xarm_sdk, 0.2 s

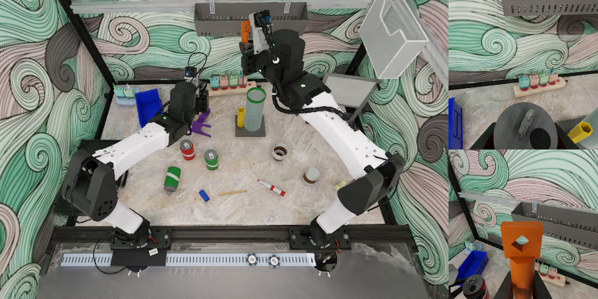R 436 -47 445, 88 46 -13, 46 -89 -2, 18. L 442 107 266, 94 -15 -31, -16 -99 0, 52. Camera -157 2 876, 51 2 -86, 0 -100 -2
right.set_servo_cartesian([436.1, -46.6, 445.0, -169.3, -82.3, 16.6])
right.set_gripper_position(159)
left.set_servo_cartesian([442.2, 106.7, 265.6, 179.5, -71.9, -8.5])
left.set_gripper_position(463)

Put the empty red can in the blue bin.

right.set_servo_cartesian([431.1, -86.8, 421.7, -169.3, -78.7, 13.7])
right.set_gripper_position(118)
left.set_servo_cartesian([462.8, 147.6, 250.2, 179.4, -71.5, 0.9])
left.set_gripper_position(427)
